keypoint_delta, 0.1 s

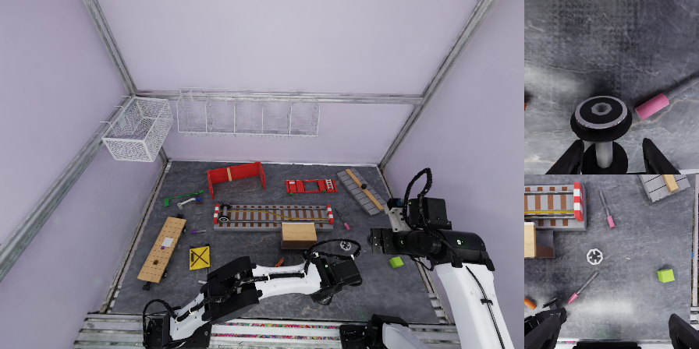R 373 621 267, 1 90 43, 100 0 -2, 92. L 220 824 182, 26 96 11, 89 -28 37, 50. Camera 859, 1 77 64, 100 -1 0

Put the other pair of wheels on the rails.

R500500500500500500500500500 L497509501499502500490500497
